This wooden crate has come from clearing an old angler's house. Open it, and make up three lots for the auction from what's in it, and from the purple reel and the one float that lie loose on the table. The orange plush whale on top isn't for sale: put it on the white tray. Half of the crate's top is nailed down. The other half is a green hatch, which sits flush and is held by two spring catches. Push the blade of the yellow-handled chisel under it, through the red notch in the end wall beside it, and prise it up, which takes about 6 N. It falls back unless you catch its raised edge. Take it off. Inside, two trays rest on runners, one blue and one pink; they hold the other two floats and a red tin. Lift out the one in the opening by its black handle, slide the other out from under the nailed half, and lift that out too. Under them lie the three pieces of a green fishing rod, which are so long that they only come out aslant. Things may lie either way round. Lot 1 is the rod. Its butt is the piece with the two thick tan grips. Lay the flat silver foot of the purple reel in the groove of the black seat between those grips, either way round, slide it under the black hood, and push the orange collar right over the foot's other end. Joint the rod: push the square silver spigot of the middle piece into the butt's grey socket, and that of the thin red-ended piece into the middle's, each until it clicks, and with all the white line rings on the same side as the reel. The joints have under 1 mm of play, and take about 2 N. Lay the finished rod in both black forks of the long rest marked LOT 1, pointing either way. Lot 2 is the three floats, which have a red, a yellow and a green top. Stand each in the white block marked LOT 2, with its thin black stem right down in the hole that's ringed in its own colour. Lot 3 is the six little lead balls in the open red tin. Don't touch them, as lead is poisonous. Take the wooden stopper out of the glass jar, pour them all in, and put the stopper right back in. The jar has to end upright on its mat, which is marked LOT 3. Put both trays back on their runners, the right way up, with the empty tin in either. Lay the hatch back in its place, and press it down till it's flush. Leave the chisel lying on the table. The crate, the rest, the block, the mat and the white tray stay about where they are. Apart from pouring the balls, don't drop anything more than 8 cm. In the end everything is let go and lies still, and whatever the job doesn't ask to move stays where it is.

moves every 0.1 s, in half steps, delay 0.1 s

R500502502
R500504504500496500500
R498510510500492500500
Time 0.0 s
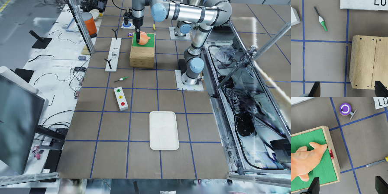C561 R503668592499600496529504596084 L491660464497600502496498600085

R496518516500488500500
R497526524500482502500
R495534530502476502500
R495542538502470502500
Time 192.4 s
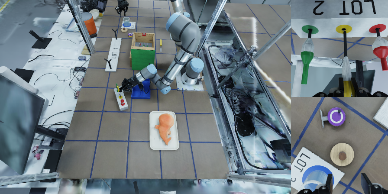C561 R441710630500600500417499445046 L455716382419549469535500406015

L500508502
L500508502
L500508502
L500508502
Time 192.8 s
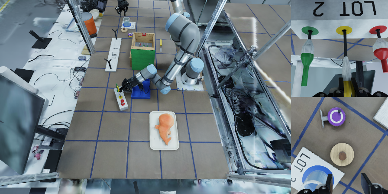C561 R441710630500600500417499445046 L455716382419549469535500406015

L500508502
L500508502
L500506502
L502508502
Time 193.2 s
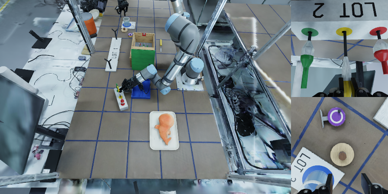C561 R441710630500600500417499445046 L455717382419549469535500406015

L502508502
L502510502
L502512502
L502510502
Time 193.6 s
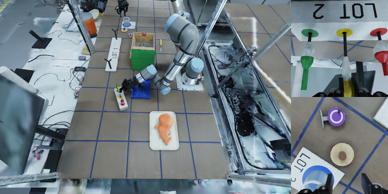C561 R441710630500600500417499445046 L455718382419549469535500406015

L502510502
L500510502
L500510502
L500510502
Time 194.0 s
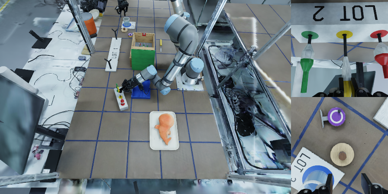C561 R441710630500600500417499445046 L455719382419549469535500406015

L500510502
L500508502
L500508502
L500508502
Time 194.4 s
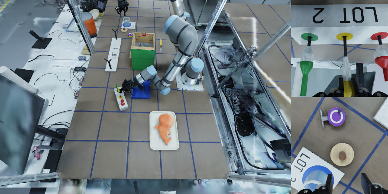C561 R441710630500600500417499445046 L455720382419549469535500406015

L500510502
L500508502
L500508502
L500508502
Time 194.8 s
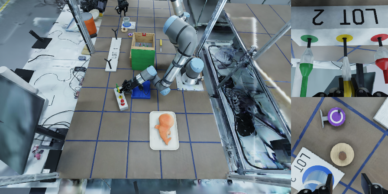C561 R441710630500600500417499445046 L455721382419549469535500406015

L500508502
L500508502
L500508502
L500508502
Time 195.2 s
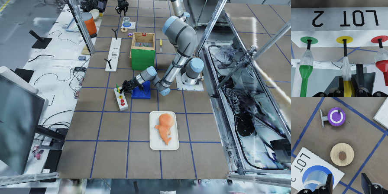C561 R441710630500600500417499445046 L455722382419549469535500406015

L500508502
L500508502
L500508502
L500508502
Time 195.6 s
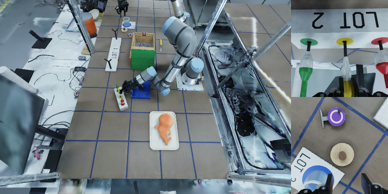C561 R441710630500600500417499445046 L455723382419549469535500406015

L500508502
L500508502
L500508502
L500508502
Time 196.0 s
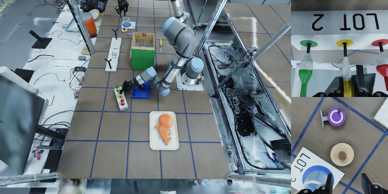C561 R441710630500600500417499445046 L455724382419549469535500406015

L500508502
L500508502
L500506502
L500504502
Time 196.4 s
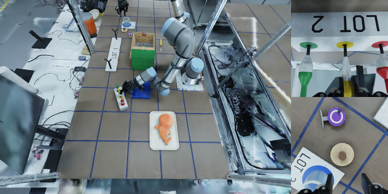C561 R441710630500600500417499445046 L455724382419549469535500406015

hold
hold
hold
L500500502500500500518
L500500502500498500518
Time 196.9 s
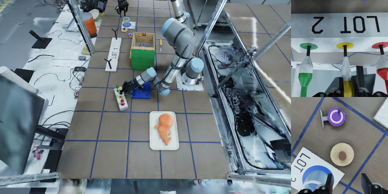C561 R441710630500600500417499445046 L455725382419549469535500406015

L500500500500498500518
L500500500500500500518
L500500500500500500516
hold
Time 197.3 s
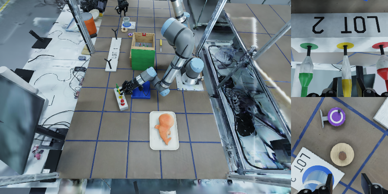C561 R441710630500600500417499445046 L455725383419549469536500407033

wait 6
L522472507
L546444515
L565406522
L575376526
L573364528
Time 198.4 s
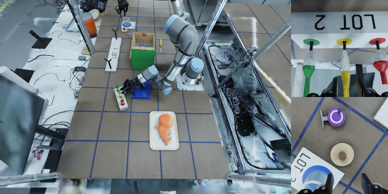C561 R441710630500600500417499445046 L459719384419550469536500407033

L571358526
L553392521
L536426515
L520458509
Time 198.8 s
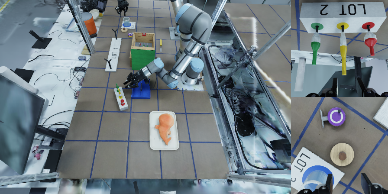C561 R441710630500600500417499445046 L467703387419549469536500407033

L510480506
L504490502
L502496502
hold
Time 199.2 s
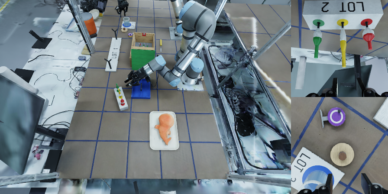C561 R441710630500600500417499445046 L469700388419549469536500407033

hold
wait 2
R507502468500492500500
R529506383496472502500
R570512264492444504500
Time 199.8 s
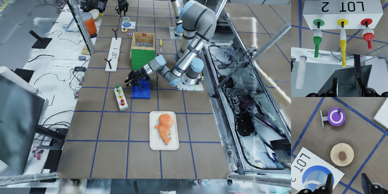C561 R441710629500600500417499444046 L469700388419549469536500407033

R566510280492448506500
R620516191488424508500
R602512261490440506500
R664520192486420508500
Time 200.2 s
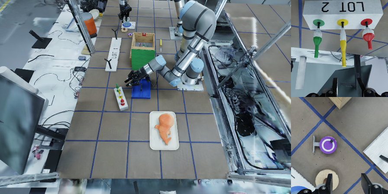C561 R450712602498600496432496427046 L469700388419549469536500407033

R636514264490438506500
R605512325492454504500
R660516286490438506500
R628512337492452504500
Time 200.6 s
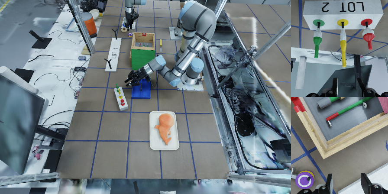C561 R465714572497600491454491412046 L469700388419549469536500407033

R690518289488432506500
R654514340490446504500
R682518333490440506500
R660516364490448504500
